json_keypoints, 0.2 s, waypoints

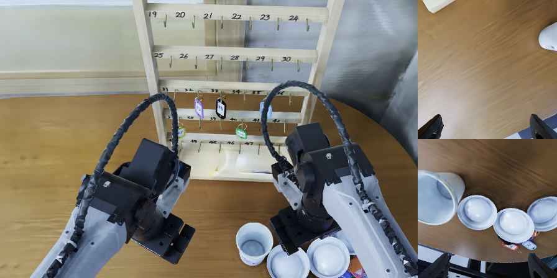R 291 -156 130, -3 1 -100, 44 -90 -2, 84. L 289 100 147, 18 -11 -98, -49 -87 1, 93. Camera -2 -2 947, 51 2 -86, 1 -100 -2
{"right": {"points": [294.4, -156.9, 250.1, 268.3, -109.8, 130.9, 314.3, -202.7, 129.3]}, "left": {"points": [268.0, 112.9, 264.2, 261.5, 50.6, 147.3, 317.1, 148.8, 146.4]}}

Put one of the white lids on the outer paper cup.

{"right": {"points": [288.3, -158.7, 251.1, 273.6, -107.5, 129.6, 304.4, -216.4, 132.7]}, "left": {"points": [268.0, 111.7, 262.3, 260.0, 49.5, 145.4, 316.9, 147.2, 144.2]}}
